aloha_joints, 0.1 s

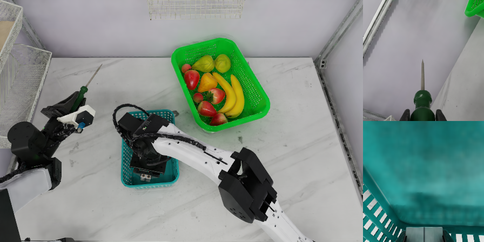R joints 55 141 123 -70 -16 63, 242 124 41, -20 19 -96, -15 -97 -17, 32. L joints 14 88 30 57 34 60, 415 309 210, 94 -35 -3, -20 -47 -86, 22. Camera 23 18 799, 48 0 -88, 0 -100 1
[0.251, 1.541, 0.520, 0.990, 0.599, 1.041, 0.24, 0.962, 2.456, 2.154, -1.216, -0.274, 1.101, 0.34]

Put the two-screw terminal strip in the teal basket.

[0.251, 1.541, 0.520, 0.990, 0.599, 1.041, 0.00, 0.958, 2.466, 2.111, -1.179, -0.253, 1.095, 0.00]
